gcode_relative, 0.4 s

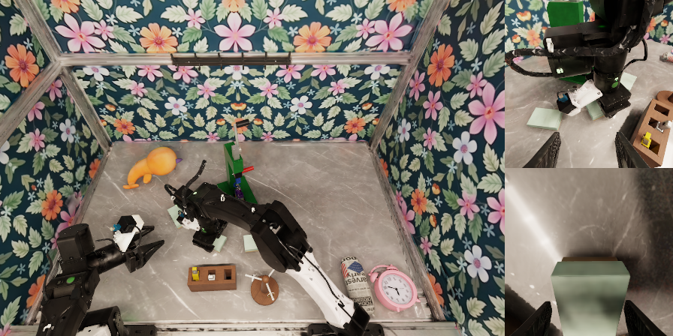R 280 70 28, 0 -2 -100, 91 -41 1, 68. L 217 206 186, 61 -72 -33, -77 -64 -1, 52. Camera -125 -60 885, 64 0 -77, -1 -100 -1

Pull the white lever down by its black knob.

T1 G91 G1 X-0.2 Y-0.3 Z0.0 A0.0 B0.0 C0.0 S68.4
T2 G91 G1 X0.0 Y0.0 Z0.0 A0.0 B0.0 C0.0 S43.0
